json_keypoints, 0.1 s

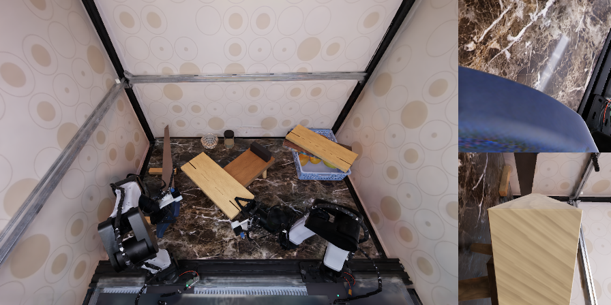R 243 39 140, 62 78 0, 0 0 100, 19. L 184 314 115, -6 -56 -82, -82 -44 36, 28. Camera -121 74 891, 65 0 -76, -1 -100 -1
{"right": {"points": [167.6, -54.9, 139.8, 242.7, 38.7, 120.1, 242.6, 38.8, 159.0]}, "left": {"points": [191.7, 381.9, 213.9, 164.4, 303.8, 123.7, 204.1, 325.0, 106.2]}}

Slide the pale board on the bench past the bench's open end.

{"right": {"points": [167.6, -54.8, 136.0, 242.5, 38.5, 122.6, 242.8, 39.0, 142.6]}, "left": {"points": [176.8, 391.9, 215.4, 136.2, 326.4, 122.8, 151.3, 334.6, 112.6]}}
